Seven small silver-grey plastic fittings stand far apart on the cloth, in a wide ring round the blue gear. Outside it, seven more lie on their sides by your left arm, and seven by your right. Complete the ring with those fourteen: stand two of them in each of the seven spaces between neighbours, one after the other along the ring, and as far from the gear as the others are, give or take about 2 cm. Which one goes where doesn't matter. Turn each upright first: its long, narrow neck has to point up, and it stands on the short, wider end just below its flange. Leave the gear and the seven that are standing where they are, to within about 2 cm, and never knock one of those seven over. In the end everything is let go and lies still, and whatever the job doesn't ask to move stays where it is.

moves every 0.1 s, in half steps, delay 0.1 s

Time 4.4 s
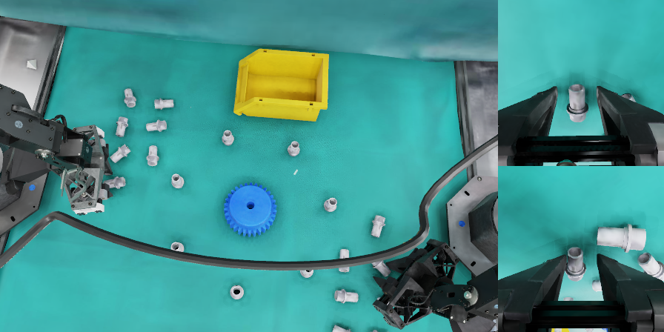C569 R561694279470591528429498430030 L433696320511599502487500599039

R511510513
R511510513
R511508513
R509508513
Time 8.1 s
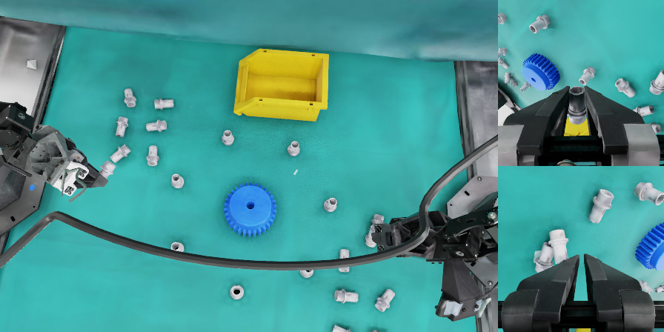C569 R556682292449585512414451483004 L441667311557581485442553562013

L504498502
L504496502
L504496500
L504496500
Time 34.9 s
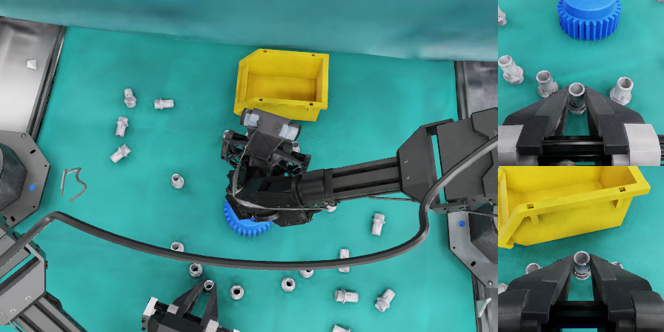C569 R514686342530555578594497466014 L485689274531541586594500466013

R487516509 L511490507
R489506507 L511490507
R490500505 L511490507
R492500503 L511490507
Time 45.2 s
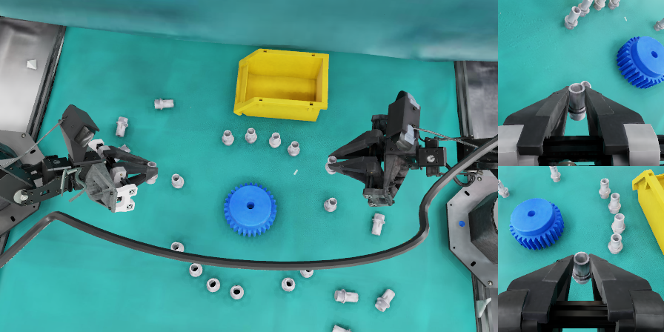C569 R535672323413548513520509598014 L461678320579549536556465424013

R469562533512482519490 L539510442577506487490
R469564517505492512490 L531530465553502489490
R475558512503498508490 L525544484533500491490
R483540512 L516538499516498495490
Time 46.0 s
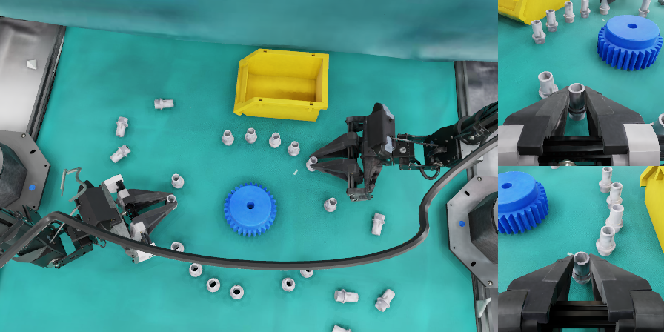C569 R530689329409540507509502600014 L468687310584524548550498413013

R494494505 L505496506
R494492503 L503496506
R494494503 L503496506
R496494504 L502498504
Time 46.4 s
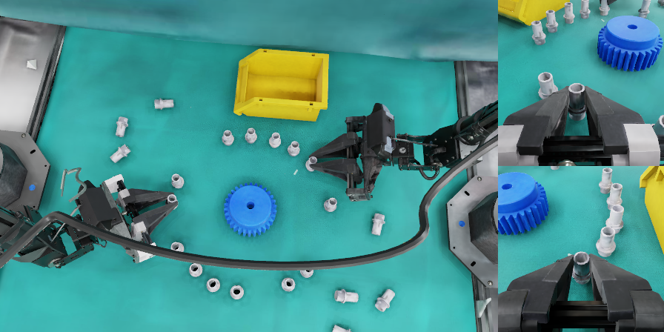C569 R530689329408539507509502600014 L468687310584524548550498413013

R496496504
hold
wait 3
R500500500502500500515 L500500500500500500516
R500500500502500500515 L500500500500500500516
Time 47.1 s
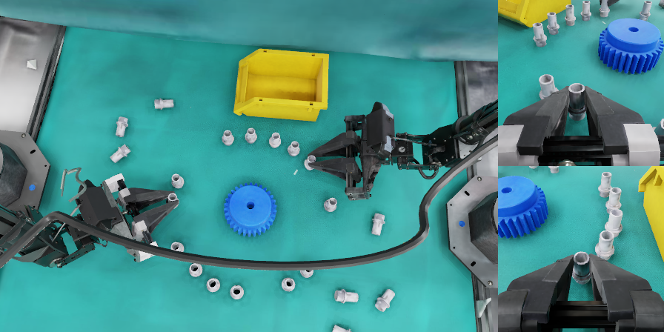C569 R529688329408538507508501600015 L469686311584523549550498414014

R500500500500500500512 L500500498500500500512
R500500498
hold
hold
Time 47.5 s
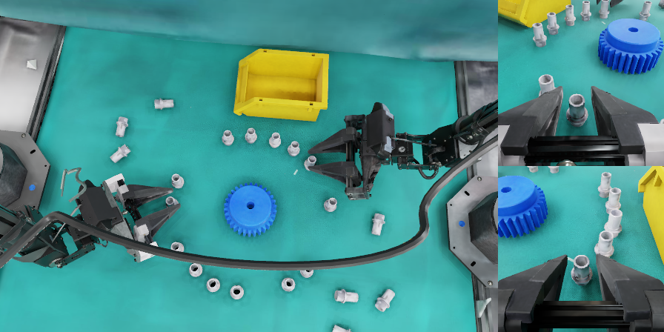C569 R529688329408538508508501600028 L469686311584523549550498414027

hold
R506486499 L494482499
R510470499 L492466495
R521454488513496489500 L486448501489504507500
R532448479524494478500 L479440510479506514500
R543462464541486462500 L481456536462508521500
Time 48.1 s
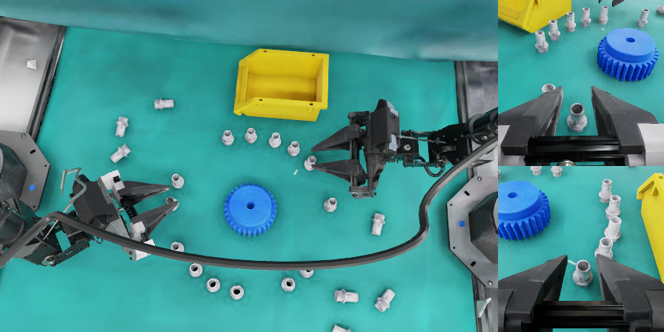C569 R531683328409541508507496600028 L468680311584526547550496413027

R548476450552478451500 L485476558450508526500
R551492443555472445500 L488494573450508528500
R551496443555470443500 L488502571456510528500
R551502445553468441510 L490510569465512533510
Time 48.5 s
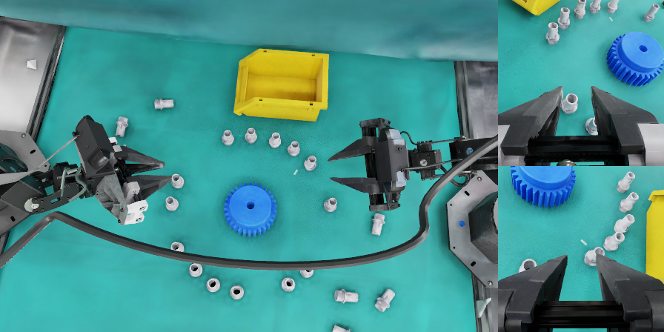C569 R537679321420559511491470595028 L466675319581547535549480415027

R549502445551466439510 L492512571471514535510
R544498450549462437505 L496510573476520542506
R542496450544462434500 L499508578480524550500
R542496452542464428500 L499508582483532560500
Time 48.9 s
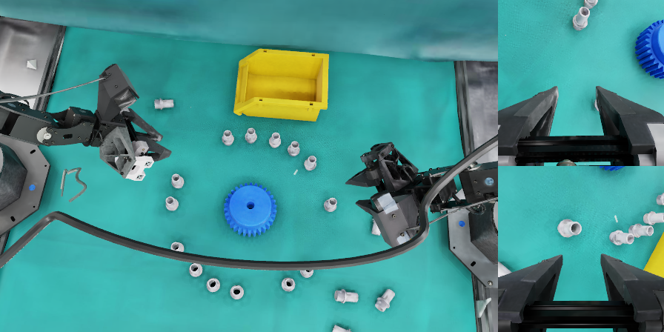C569 R548680310448583520449451571038 L464678335567573516549474417037

R540498452543464424500 L497510585484538568500
R538502456545466418500 L495512585489544577500
R536502457545468416500 L493512585491546581500
R535510465545474418500 L493514581497546585500
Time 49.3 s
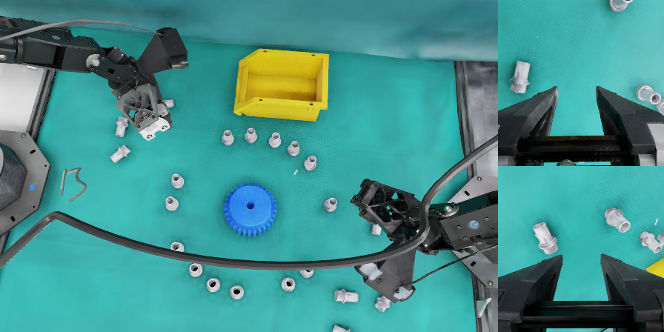C569 R556681302484592535415469543038 L463682349531595497538485409037

R533520469545478422500 L491512581500544586500
R521528484530486449500 L493518561502532564500
R510532497516494475500 L497522538504520540500
R502520504507498491500 L502512518504510518500
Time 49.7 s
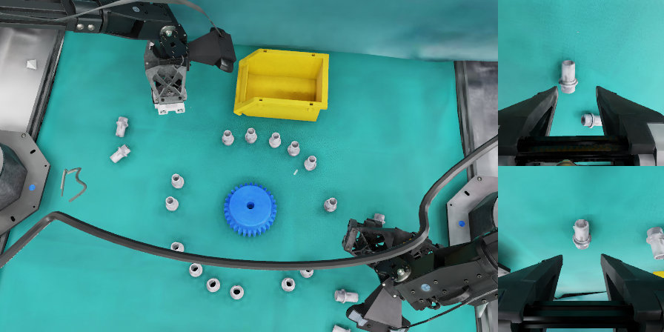C569 R561685297514583554404498527038 L460687361484599494521498402037

R498506504 L507498505503506506500
R498498504 L510490501
R498496504 L510488501
R498496502 L508490501
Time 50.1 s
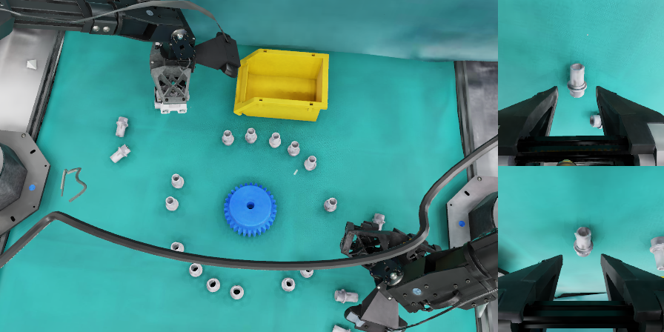C569 R561687297515582555403500526038 L460689363479598495519499402037

R498496502 L508490499
R498496502 L506492499
L506492499
L502494502
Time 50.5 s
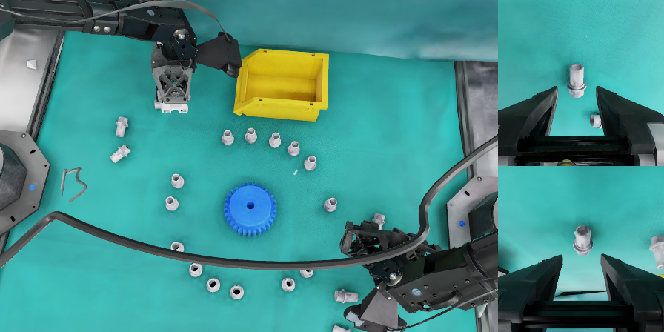C569 R561687297515581556404500526038 L460688362479598496518500402037

L502496500
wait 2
R502510504 L498508500
R507520505 L498518498
R509532507 L498532498
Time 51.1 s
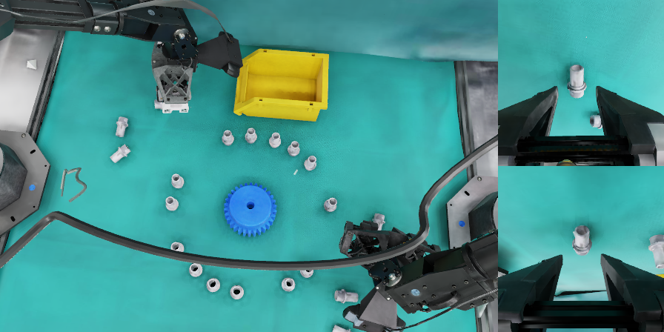C569 R561687297515581556404499527038 L461688363480598496518500402037

R511540509 L492544497
R509536507 L490546495
R509530507 L490540495
R509520509 L490532495
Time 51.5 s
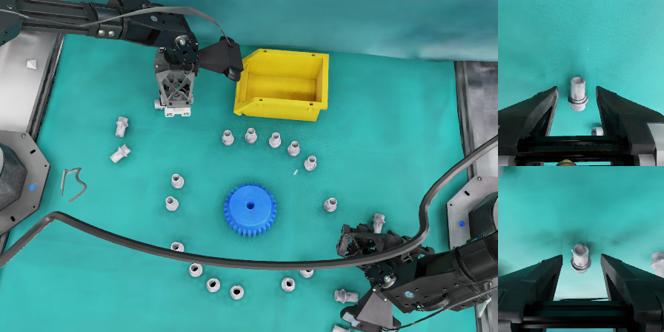C569 R560692298514582556403499526038 L462692363481598497518500402037

R507514509 L490526495
R509510509 L488520495
R509506507 L490516495
R510504505 L490514495
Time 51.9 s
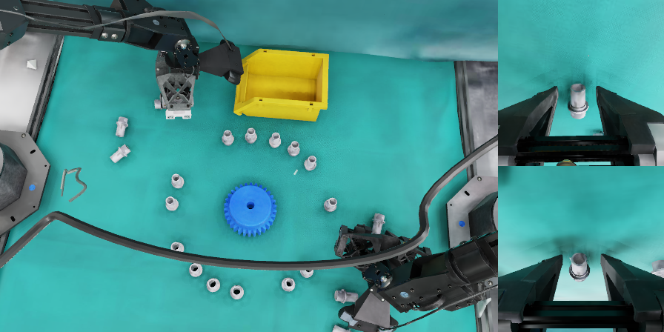C569 R560695298514582556403499526038 L462695363481598497517500402037

R511502507 L490514495
R511502507 L490512495
R511502507 L490512495
R507502505 L492510497
R504500502 L496506496
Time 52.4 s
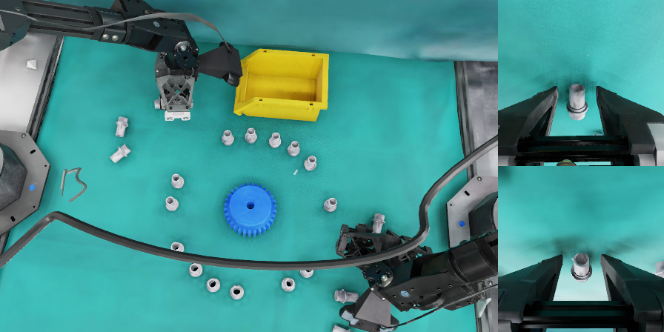C569 R561695298515581556403500526038 L461695363480598497517500402037

L498504498
hold
hold
hold
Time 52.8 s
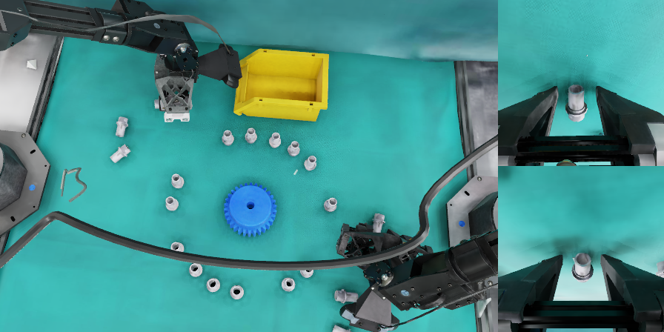C569 R561695299515581556404500526038 L460696362479598496517500402037

hold
R500500500498500500469 L500500500500500500469
R500500500498502500469 L500498500500500500469
R498500500500502500483 L500498500500500500482
R498500500500500500494 L500500500500500500494
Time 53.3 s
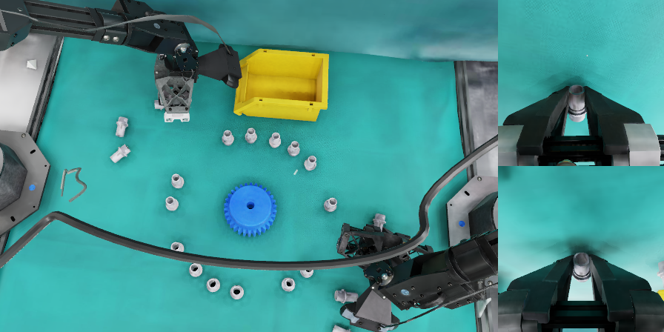C569 R562695299516581556404500527013 L460696362479598496517500402013

R498500500500500502494 L500500500500500500494
R498500500500500502494 L500500500500500500494
R498482500 L500482500
R498464500498500502490 L500462498498500500490
R485448493482506528490 L515440485472514480490
R471440489467512553490 L534422473448526460490
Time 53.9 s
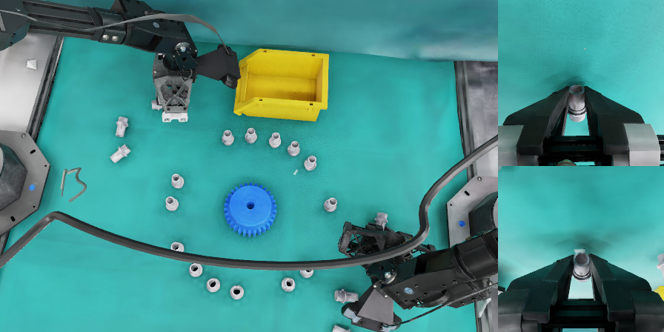C569 R562693299516581556404500527013 L459696362477597495518499402013

R463452485452520574490 L544432470437530441490
R456468482445526583490 L546446472436528429490
R450478480439530584490 L547460468441524419490
R446482477437532580490 L545464462444522415490
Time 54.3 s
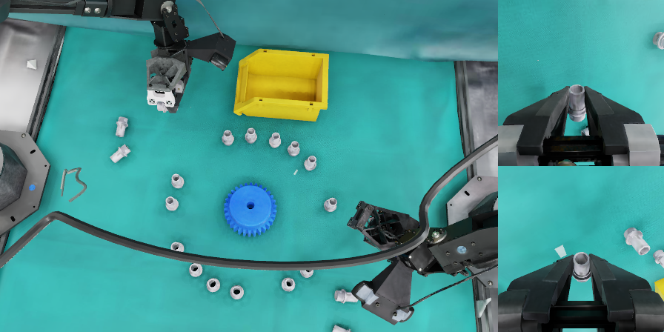C569 R555685296480594529417468545013 L465686354504591458485459410013

R444484477434534574490 L542472458454514408490
R444486475432534568490 L542478456459506405490
R441486473427534561490 L542482458472494406490
R443488473426532553490 L544484458480486405490
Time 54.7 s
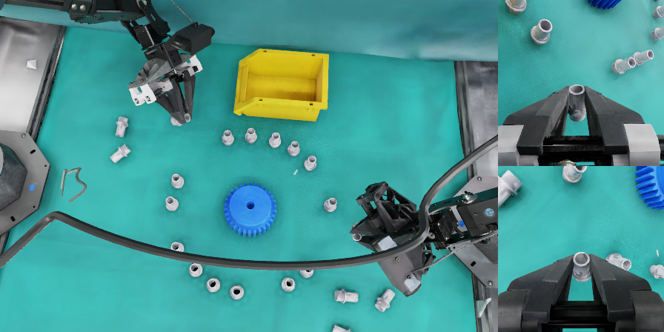C569 R546683292443582501448463576013 L472682345541562434448456427013

R444498475426528545490 L545492460496478412490
R444506475425526539490 L545498462509470417490
R456526480444518525490 L537520469513474441490
R467540485463510515490 L530538471511482463490
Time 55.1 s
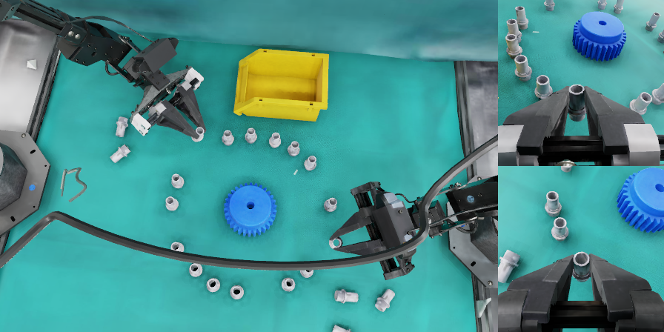C569 R536683288422560482470490595013 L480681338573531439439489422013

R481538490481504508490 L519536484505488484490
R487528493492502505490 L509526491499494494490
R492512497 L504512498
R493504495
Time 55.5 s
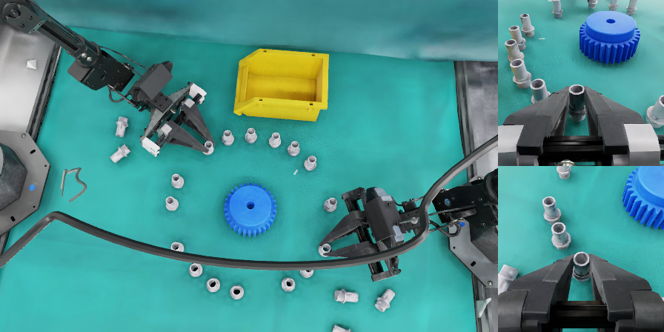C569 R534688287419555478475501597013 L483687335579525444443499418013

R494500497
R493498495 L502496498
R493498495 L502496498
R493498495
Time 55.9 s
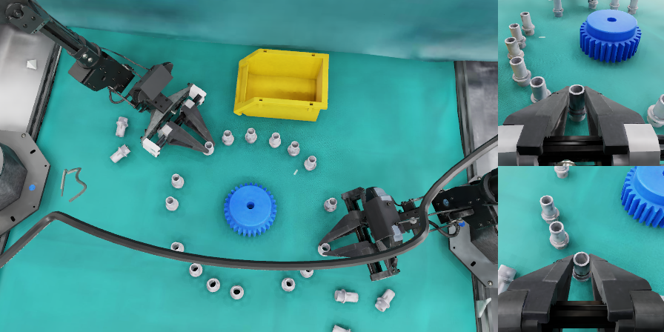C569 R534689287419555479475501597013 L483687335580524445443498418013

R493498495
R498498496
R498498496
hold
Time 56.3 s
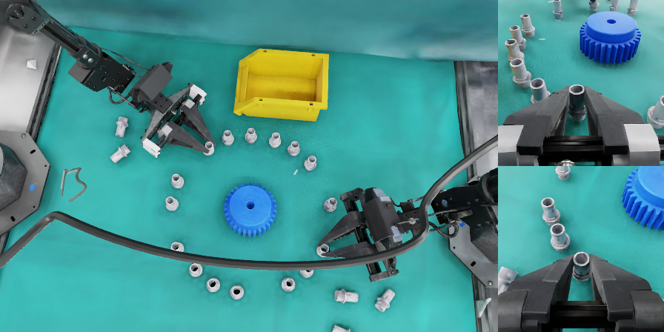C569 R533689287419554478475501597013 L483687335580524444443499418013

hold
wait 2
R500500500500500500516 L498500500500500500516
R500500500500500500516 L498500500500500500516
R500500500500500500511 L498500500500500500512
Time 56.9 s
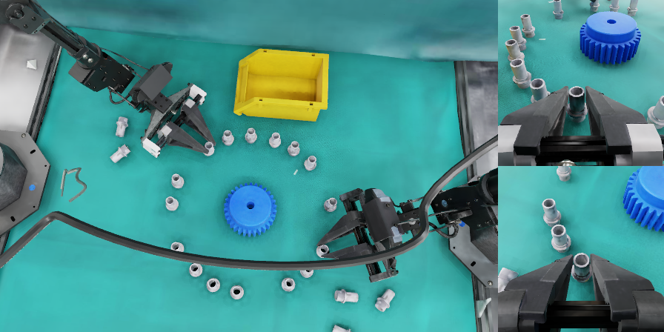C569 R533688286419554478474501597022 L483687335580524444443499418021

hold
hold
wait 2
R504488502 L496484502
R506476503 L492468505
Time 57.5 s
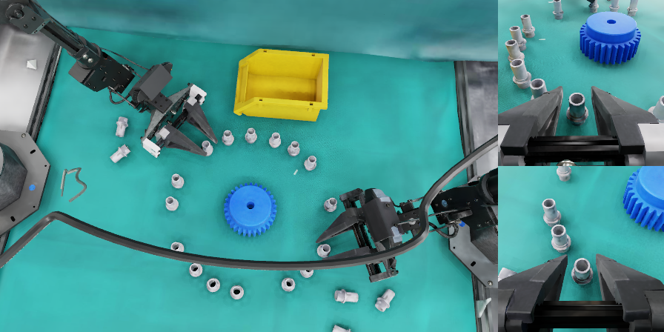C569 R533688286419554478474500597028 L483687335580524444443499418027

R510456495499502494500 L464450505518518502500
R517448486501504486500 L436440506539534507500
R515460467504508472500 L418456505559550511500
R510474453503512462500 L414476500571558514500
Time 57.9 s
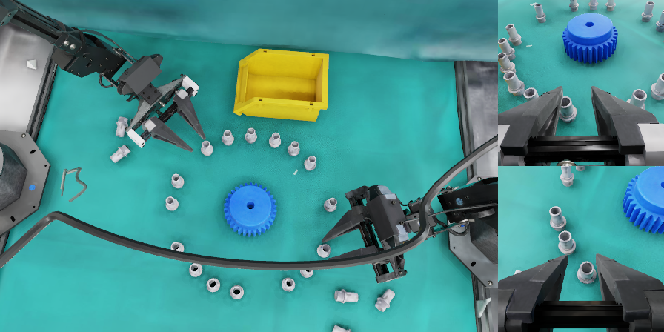C569 R534683286421557479475502597028 L478681334573531438434505425027

R507488443500520450500 L417492497580564515500
R505494443497526444500 L424496501583566513500
R505498443495532438500 L430498500583568511510
R505500441492536432500 L432500500583570509510
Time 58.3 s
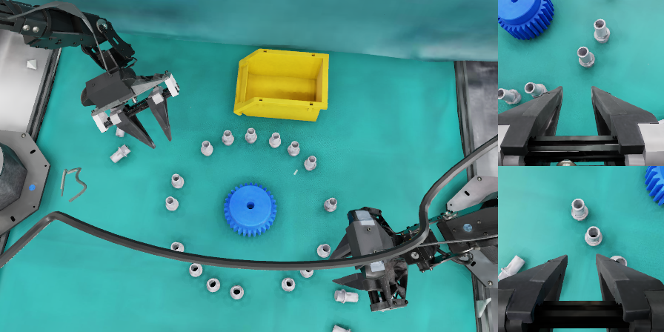C569 R536681277438578486486507599028 L461679333544565438411525462027

R505502443491538426500 L436500502581570507506
R507502443489540423500 L434504500579572507500
R507502441489540421500 L434506500575574505500
R507500441489538419500 L436508502572576502500
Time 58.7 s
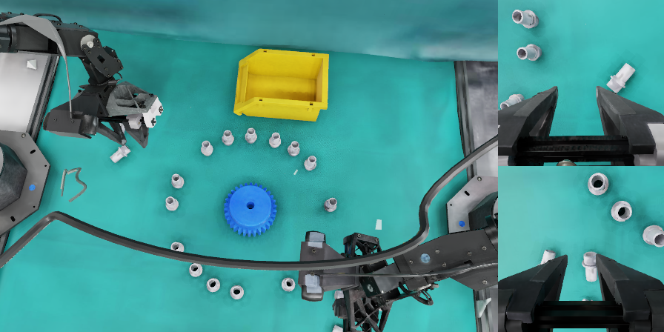C569 R537682265481598492517511598028 L446679332515594468406524526038

R505504443489534417500 L442520503568578498500
R505506447489532417500 L446532503564578496500
R503512468491522443500 L468538505542550496500
R500516482493512468500 L490540505520524498500
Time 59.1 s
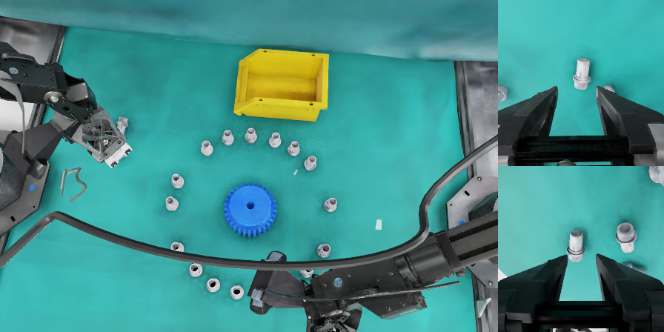C569 R538685255528595486539502592028 L435683332508600502430505571038

R499506492497506488500 L501528506508506499500
R498496498500504496500 L502516504
R496490500 L504508502
R496490500 L504506502
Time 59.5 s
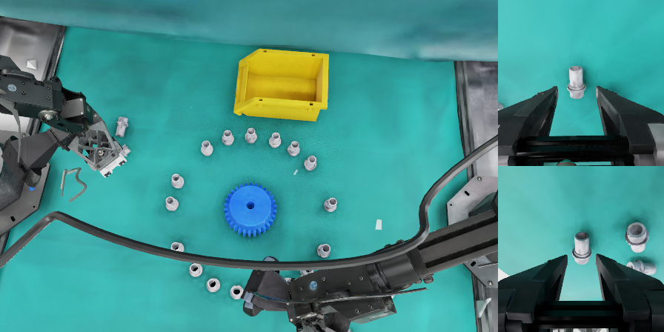C569 R539688253536592483542500591028 L434687333509599507435501576038

R496488502 L504504502
R496488502 L504504500
R496490502 L504502500
R498492502 L504502500
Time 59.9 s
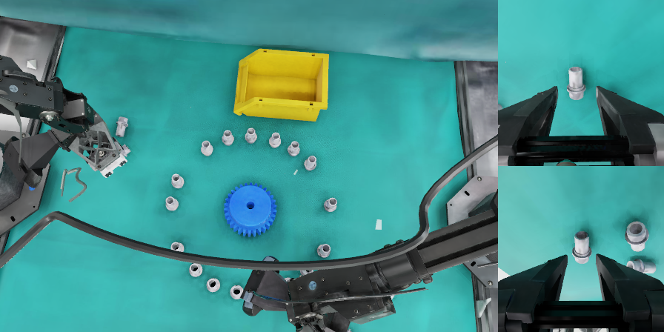C569 R539687253537591483542500591028 L434687333509599507435500576038

R496492500
R498492500
R498494500
R498494500
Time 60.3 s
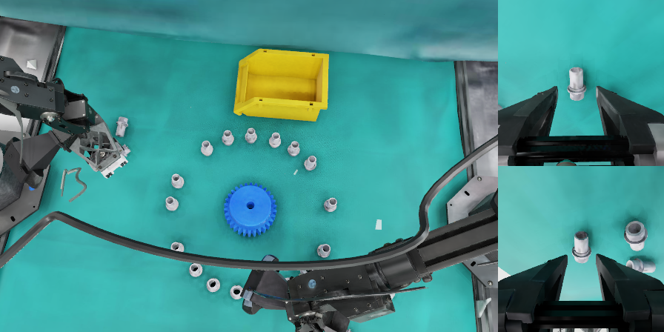C569 R538687254537591483543500590028 L434688333509599507435500576038

R498496500
hold
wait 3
R504510500 L502510502
R508520497 L502520502
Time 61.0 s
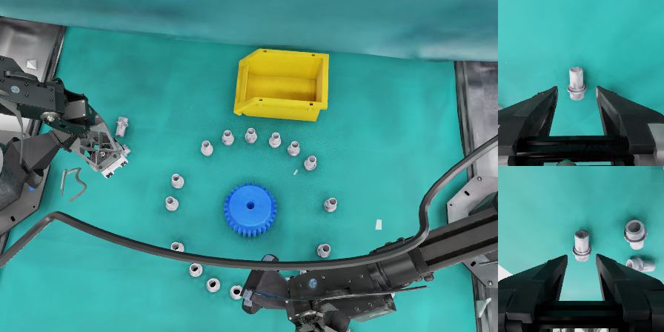C569 R538686254536592483543500590028 L434688333509599507435500576038

R510534499 L500532502
R514544499 L496540500
R514546499 L492536499
R516544499501498494500 L490532499
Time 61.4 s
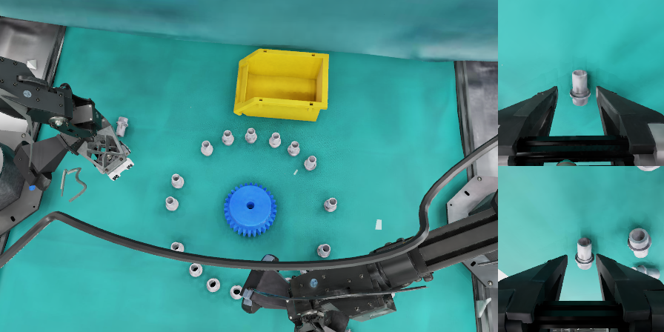C569 R537689253533592482544502590028 L436692333510599507435501576038

R516536499501498492500 L490524497
R516532499501498492500 L490518497
R516526501501498494500 L488512497
R514520501 L488508499
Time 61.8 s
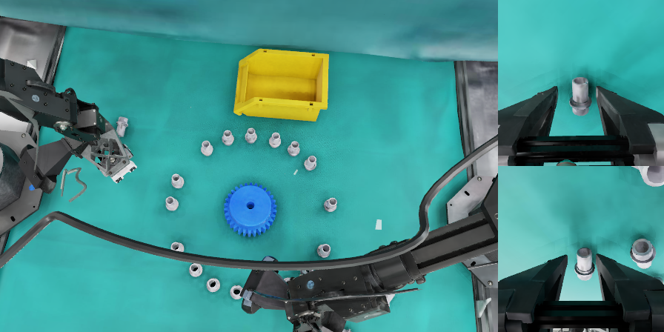C569 R537692253534592482544501590028 L437695333510599508435501576038

R516518501501498494500 L486506497
R516518501501496494500 L488506497
R516518501501496494500 L488506497
R516518501501498494500 L492504499
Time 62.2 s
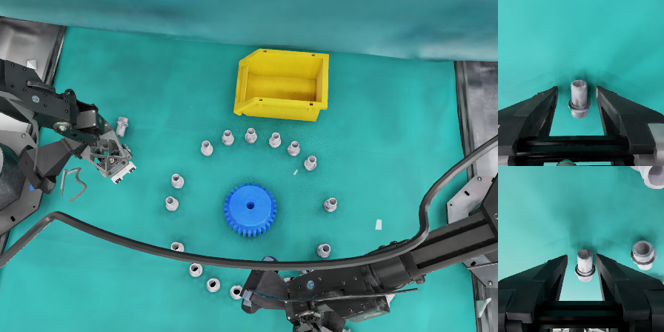C569 R537693253534592482544502590028 L436696333510599507435501576038

R512514501 L496502498
R508508499
R504504500
hold
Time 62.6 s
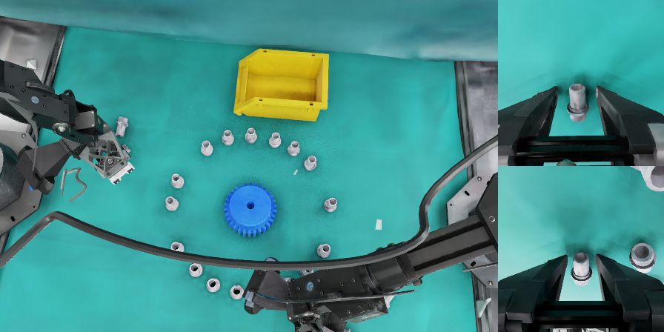C569 R539695253536592482544500590028 L435696333509599507435500576038

hold
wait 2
R500500500500500500479 L500500500500500500469
R500500500500500500479 L500500500500500500469
R500500500500500500490 L500500500500500500482
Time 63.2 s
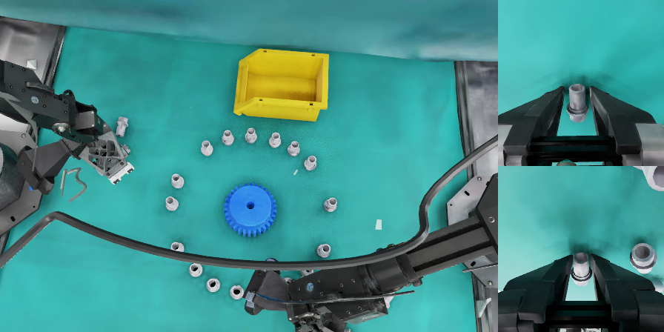C569 R539695253536592482544500590015 L435696333509599507435500576019

R500500500500500500494 L500500500500500500494
R500500500500500500494 L500500500500500500494
R500500500500500500494 L500500500500500500494
R500484500 L500482500
R500470500 L500464500498498500490
R479444510525504510490 L524444498478470502490
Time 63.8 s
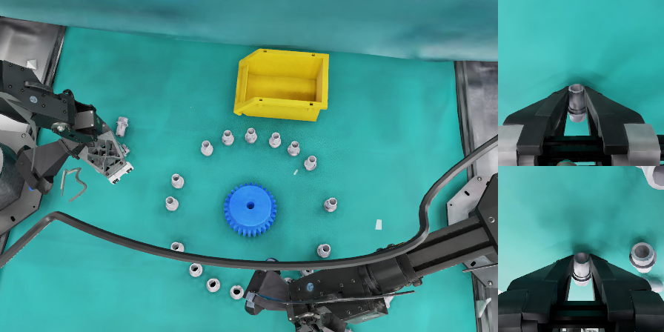C569 R540695253537591483543499590014 L434695333508599507435500576013

R457418518550508522490 L550432498460446502490
R437422520569512536490 L566442498442426501490
R428436522578516545490 L572458498432420500490
R422452527579520557490 L578470495423420497490
